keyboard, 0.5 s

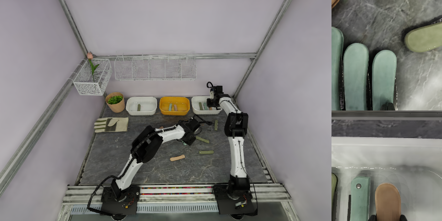R 376 835 762, 0 84 54, 100 0 0, 23. L 161 850 442, 26 93 26, 71 0 -71, 3. Camera 875, 0 77 64, 100 -1 0

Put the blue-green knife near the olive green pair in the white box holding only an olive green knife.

R> f4 x23 L> x1
